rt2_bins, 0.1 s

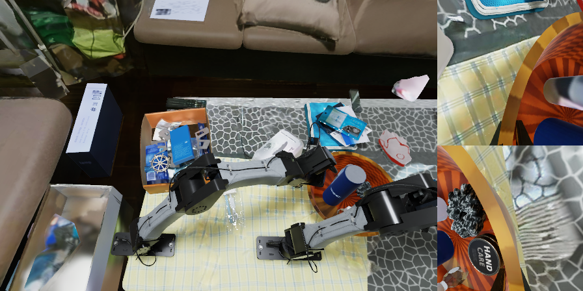R 106 -537 92, 37 30 -88, -40 -80 -45, 11. L 222 -322 91, 35 -54 -77, -38 -83 41, 12. Camera -162 -22 899, 52 2 -86, 3 -100 -1

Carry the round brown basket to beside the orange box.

0 128 128 128 128 128 128 255 128 128 129 127 128 128 255
